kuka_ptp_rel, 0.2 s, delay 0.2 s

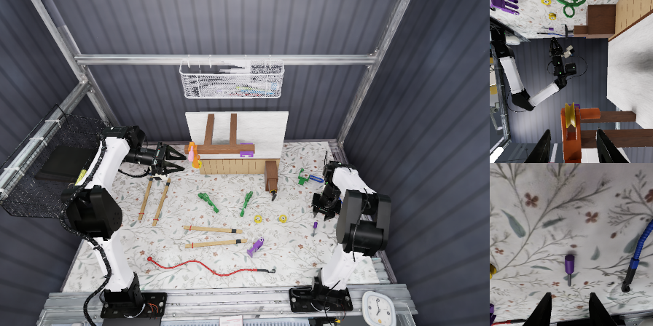R joints -12 102 70 -67 -2 10, 273 -356 66, -15 7 -99, -37 -93 -1, 34. L joints 1 116 114 -92 73 -84, 375 151 288, 0 -95 -31, 100 -1 3, 40. Camera -131 -53 891, 64 -2 -77, -2 -100 0

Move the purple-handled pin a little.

R: PTP_REL {A1 0.05, A2 0.00, A3 0.20, A4 -0.01, A5 -0.01, A6 0.03}
R: GRIP(33.0)
L: GRIP(40.9)
